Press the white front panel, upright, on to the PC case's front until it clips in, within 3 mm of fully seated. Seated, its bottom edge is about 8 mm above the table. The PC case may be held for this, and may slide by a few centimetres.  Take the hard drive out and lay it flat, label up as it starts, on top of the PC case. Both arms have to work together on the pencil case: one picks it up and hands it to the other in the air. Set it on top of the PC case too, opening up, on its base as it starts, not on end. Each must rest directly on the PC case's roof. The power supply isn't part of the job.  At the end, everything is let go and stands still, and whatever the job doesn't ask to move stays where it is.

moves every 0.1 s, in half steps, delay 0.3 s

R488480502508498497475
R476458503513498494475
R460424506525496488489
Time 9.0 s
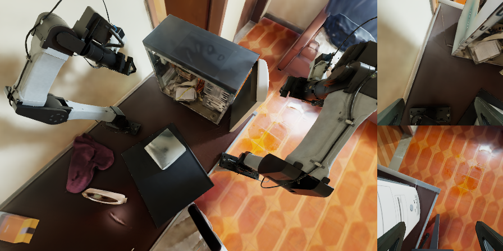C572 R597616317516586548594503465085 L430614355514589543593503464092

R450388503536496485500
R435370497546494483500
R424370493548492483500
R418404493541490490500
R423432497533490493500
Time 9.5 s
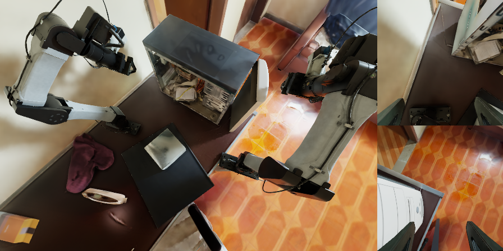C572 R589606320517579558596501471068 L430614355514589543593503464092

R435456495524494497500
R461474493516500500500
R471484494512502500500
R473488496512500500500
R469486494512498500500
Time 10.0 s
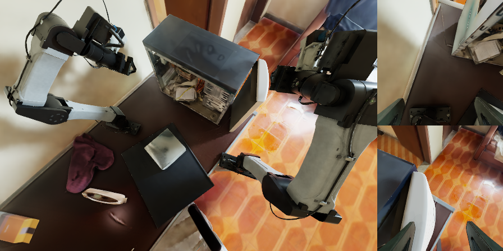C572 R572594321512566574599500483068 L430614355514589543593503464092

R475486492512500500500
R481486493510500501500
R487486492510502501500
R487486494510500503500
R485486494510500503500
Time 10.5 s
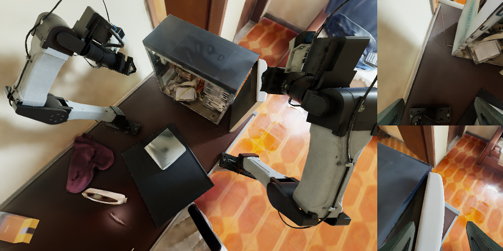C572 R566594321510563577599500488068 L430614355514589543593503464092

R485486492508500503500
R489486493508500501500
R495486493508502501500
R499486494508502501500
R501486494508502503500
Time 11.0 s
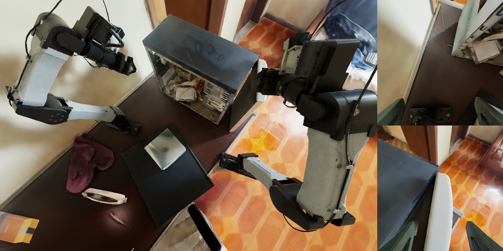C572 R563594321508562578600500490068 L430614355514589543593503464092

R501486494507502503500
R501488492507502503500
R501486492507502503500
R501488494506502501500
R501492496
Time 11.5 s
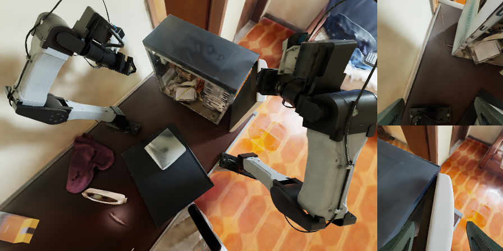C572 R562593321508561579599500490068 L430614355514589543593503464092

R500496500
hold
hold
R505516518492506501500
R508530531486512502500
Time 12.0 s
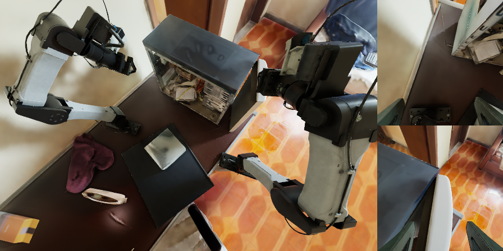C572 R563592320508559580599501489068 L430614355514589543593503464092

R508530531486512502500
R510534529486512502500
R509536523488510502500
R510534517488510502500
R508534517488508502500
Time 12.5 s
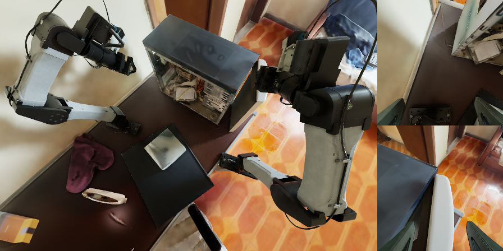C572 R563596325511564576599501484068 L430614355514589543593503464092

R506530515488508502500
R506530511490506501500
R507528507492504501500
R507528505492502501500
R507526503492502501500
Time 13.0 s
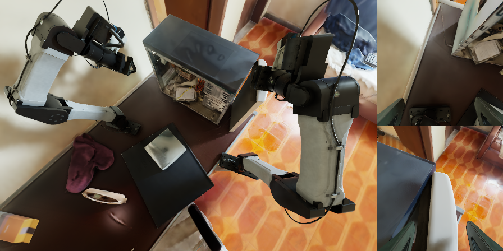C572 R563601327513568572598502481068 L430614355514589543593503464092

R504522501494502501500
R504514501
R504508501
R504504501
R504504501
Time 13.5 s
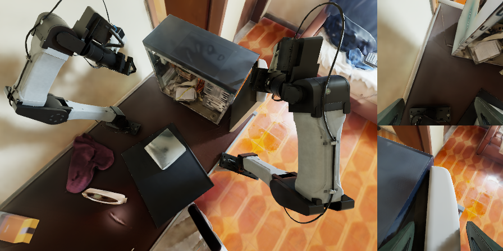C572 R564604327514570570598501480068 L430614355514589543593503464092

R504504501
R504504501
R500504500
R498504500
hold
hold
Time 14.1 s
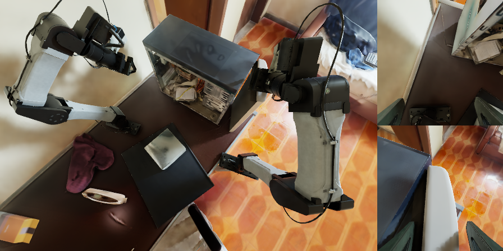C572 R564605327514570570598501479068 L430614355514589543593503464092

hold
hold
R500500500498500500460
R500500500498500500460
R500500502500500500460
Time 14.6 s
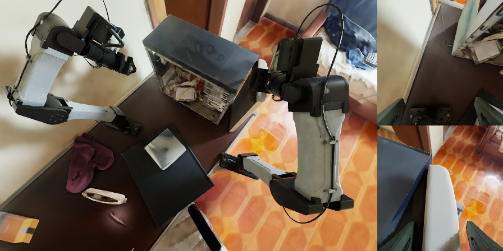C572 R564605327514570570598501480068 L430614355514589543593503464092

R500500502500500500464
R500500500500500500464
R500500500500500500464
hold
hold
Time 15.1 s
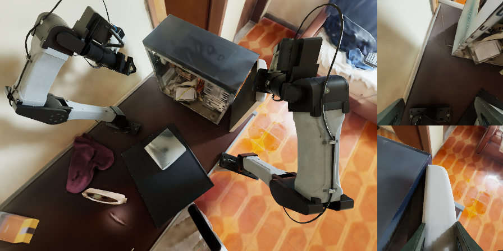C572 R564605327514570570598501479037 L430614355514589543593503464092

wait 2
R507488495
R515476490
R518464487500502500490
R516454486
R505458493506510497490
R496460501510522497490
R493466507512536496490
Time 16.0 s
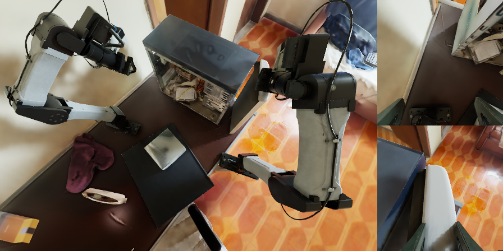C572 R567604325514574566597502477037 L430614355514589543593503464092

R493468509514548498490
R499468510516554498490
R503470510518556497490
R504476512518548495490
R504480512518538495490
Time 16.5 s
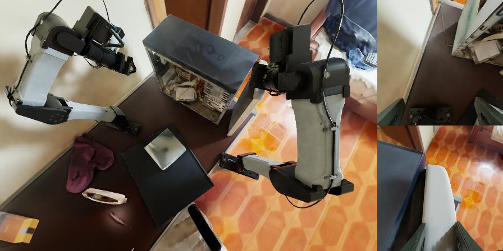C572 R562604326525576560593499462037 L430614355514589543593503464092

R507480507518526495490
R507482505514518496490
R505486503511510494490
R503486504509506493490
R504492501509506493490
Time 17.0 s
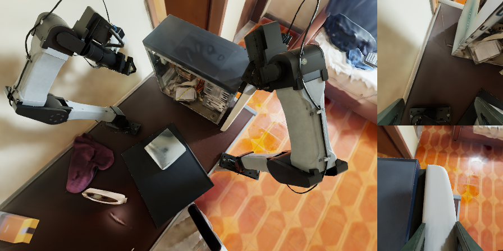C572 R561604328536574557583501445037 L430614355514589543593503464092

R506496501509506495490
R506500501509506495490
R505504495505504495490
R505502493
R503500493
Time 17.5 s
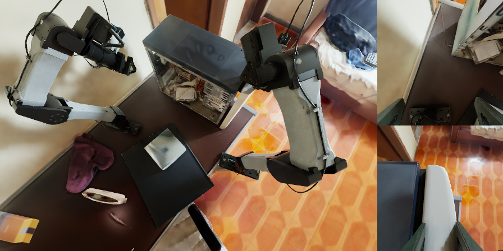C572 R561605330539572558582501443037 L430614355514589543593503464092

R503500495
R503500495
R503500495
R503500495
R501500496
R503500495
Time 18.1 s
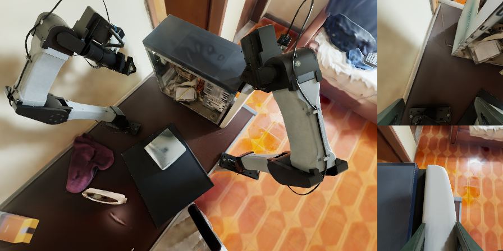C572 R561605329539571558582502442037 L430614355514589543593503464092

R504498497
R504498497
R504498499
hold
hold
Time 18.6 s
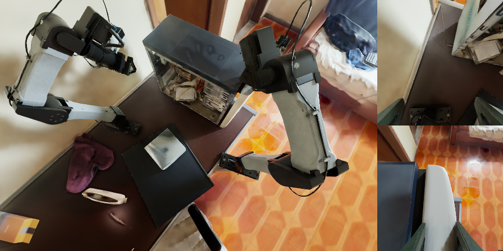C572 R561605329540571558582502442037 L430614355514589543593503464092

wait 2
R502494500502500498514 L510508501501496494460
R502490500502500498509 L520518501501492490460
R502472500509500493507 L535530501501486482478
R496456503515498492500 L542536500502482473500
R506438499520488495500 L546540497502478469500
R520426497520480499500 L546540497500474470500
R533434489515466504500 L546542497500472470500
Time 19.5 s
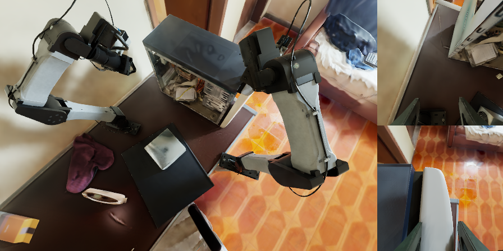C572 R562602329544567560581498442045 L436620356521587545595494468050

R542444480509454507500 L544544500499472468500
R533466477503442508500 L540544500499470468500
R518490481497432507500 L538542499499470468500
R501514492495426505500 L538542499499470468500
R492520501499422504500 L536542499500472470500
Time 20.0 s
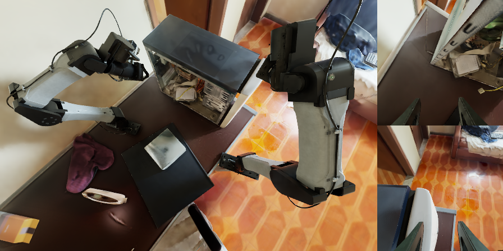C572 R574592326538561570586504450045 L446629355532582548595476479050

R482524503503420504500 L535542501500472470500
R476520501511418505500 L535542501501472467500
R470524502517416506500 L532542499499472468500
R466524505521418507500 L530540500499472468500
R461526510525418507500 L528540500499472468500
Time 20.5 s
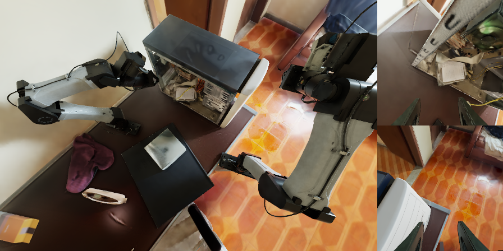C572 R584599322516566573597503476045 L456640355542574553589455492050

R461526512531420508500 L526542500499472468500
R464532515533424507500 L524544499498472470500
R466536517536428509500 L522546499498472472500
R468542517540430510500 L520544499498472470500
R470544516542434512500 L518544499498472470500
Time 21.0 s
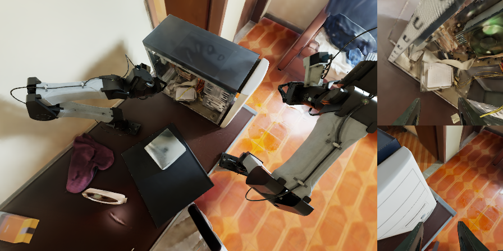C572 R585612321481562576598510516045 L465650353551562559575434505050

R468546515546438514500 L514544496496474470500
R468546515550444513500 L509544495496474470500
R468546515552450513500 L505540495496474470500
R470544516554454512500 L503538493496476470500
R478518515546468510500 L498526498499480480500
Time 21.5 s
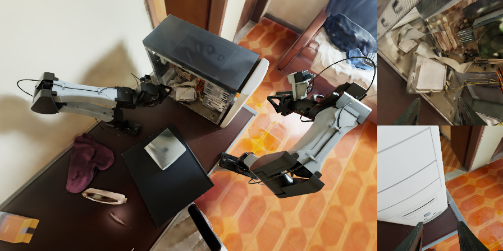C572 R581628322452552571587514548045 L470658352556553564559420514050

R480512519544478508500 L495522497498482484500
R479508521539486507500 L498514498500484484500
R479514521532488512500 L499514496499486482500
R479510521526490514500 L495516497500488486500
R485498520524494513500 L494512499501490492500
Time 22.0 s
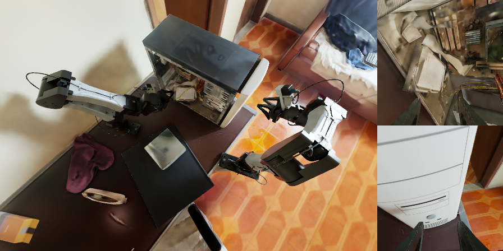C572 R576641322435538566574507567045 L472664350557545569542412522050

R485492520520498511500 L495510497501492492500
R484490518516500514500 L499506496501492490500
R482490517512500516500 L499510494501492490500
R482484515510500517500 L497510496499492492500
R482482515510500517500 L497510496499492492500
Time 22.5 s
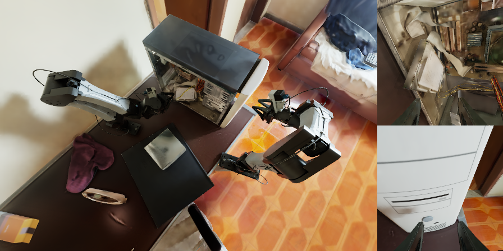C572 R574647325433535566571502571045 L472667349558541571534409524050

R482482513510502517500 L497506496501492490500
R481480511510502517500 L497506494501494492500
R481472509510500517500 L495506497501494496500
R485468506510500517500 L496502499
R487468506512500514500
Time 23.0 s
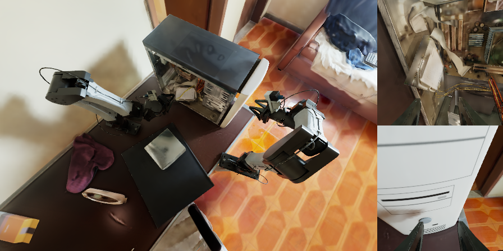C572 R573650326433534566571502570045 L472668348558538572529408526050

R489468506512500512500
R489466506514498512500
R489468506514498512500
R491470505514498510500
R493476505509498509500
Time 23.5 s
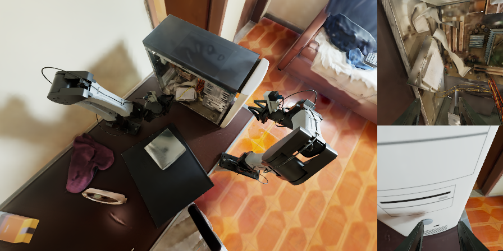C572 R572650326433534566572504570045 L472669347557538573527408527050

R497484505507500507500
R498490502
R500494502
hold
hold
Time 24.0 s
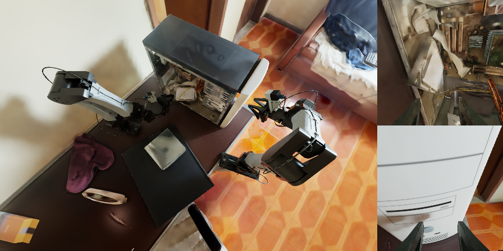C572 R571646327431527568571504570045 L472669347557537574527407526050

hold
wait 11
R496502501
R493502505500504498500
R485500506498506500500
R479498507493510505500
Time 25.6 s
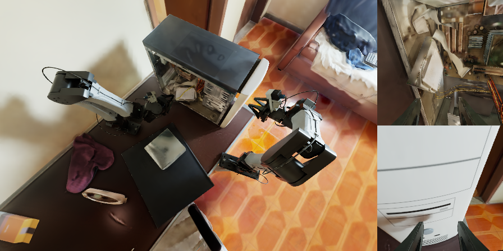C572 R571646327432526568571503570045 L472669347557537574527407526050

R477500505490510512500
R476502503486510514500
R478504501484506514500
R478504501486500512500
R472504500489494510500
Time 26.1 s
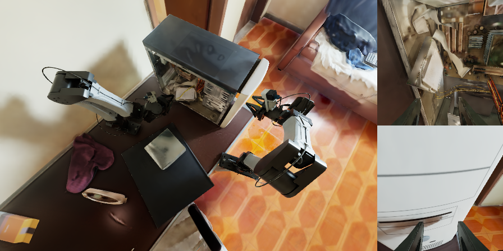C572 R568646330435526572573496568045 L472669347557537574527407526050

R470506500493492505500
R467506499494490503500
R467504499496488503500
R469504498499488504500
R465504497499486504500
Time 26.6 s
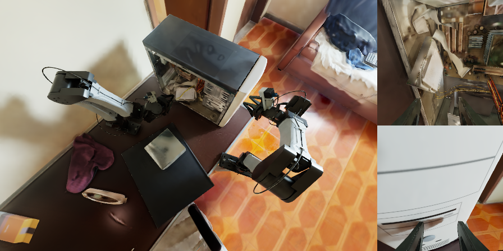C572 R565646330435527571574502567045 L472669347557537574527407526050

R457504498499484504500
R457504498499484504500
R451504497497482505500
R447506493495480507500
R447506493495478509500
R500500500500500500500
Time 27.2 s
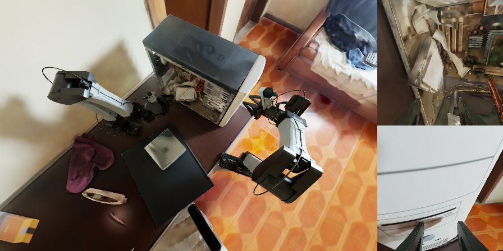C572 R565646331435528571574500568044 L472669347557537574527407526050

R500500500
R496502499
R496502499
R496502499
R496502499
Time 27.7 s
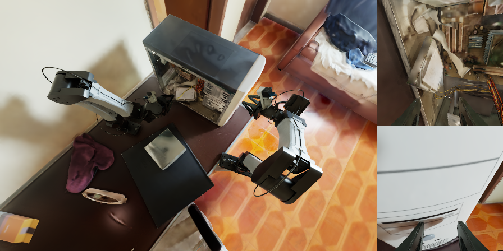C572 R564646331435528570573499568044 L472669347557537574527407526050

R505500493496498503500 L500510502502500498500
R514498488497496505500 L500522502501500496500
R532492485 L496540503504500497500
R550478493514494496500 L495548505504500499500
R554472494519494493500 L493552505507500503500
R554472494525492488500 L493552507507500503500
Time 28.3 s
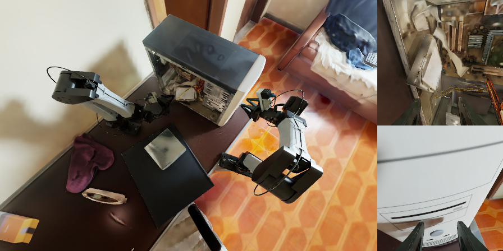C572 R564648327433531567573512568044 L473671347559533574521406526050

R556472494526492486500 L493546509507500505500
R558476496528492484500 L494542513507500507500
R547480503528494482500 L497526510505500505500
R534486509528494482500 L503516518505500507500
R521488509520496485500 L510504525
